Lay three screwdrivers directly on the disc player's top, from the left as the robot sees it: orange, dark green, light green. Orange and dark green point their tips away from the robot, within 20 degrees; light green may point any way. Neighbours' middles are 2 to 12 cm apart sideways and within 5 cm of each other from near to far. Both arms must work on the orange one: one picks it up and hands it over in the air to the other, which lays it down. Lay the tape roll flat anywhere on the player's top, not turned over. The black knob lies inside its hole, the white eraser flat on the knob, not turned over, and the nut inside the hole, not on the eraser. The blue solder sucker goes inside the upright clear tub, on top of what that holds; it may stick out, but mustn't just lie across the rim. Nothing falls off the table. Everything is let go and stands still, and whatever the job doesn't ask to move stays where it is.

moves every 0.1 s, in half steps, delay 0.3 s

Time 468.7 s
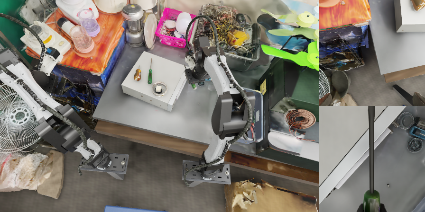C561 R541682386490597521595503531017 L411651361524583550591499458092

R426492561504536497500
R435496553501534496500
R450510536499528494500
R462520526497524494500
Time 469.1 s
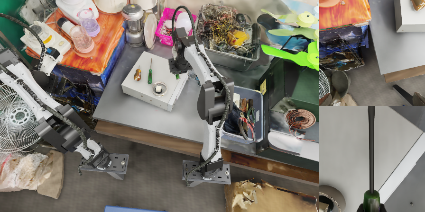C561 R523682401491597524599505515017 L411651361524583550591499458092

R479538508493518493500
R489546504492514491500
R496552499492510491500
R498550498497508493500
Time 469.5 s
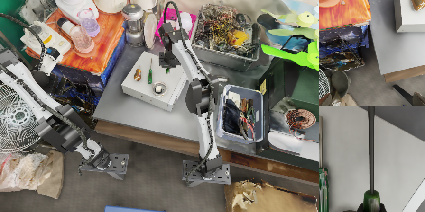C561 R515684408493597524600506506017 L411651361524583550591499458092

R498542498498506492500
R498538498499504494500
R495520505505502495500
R495520505505502495500
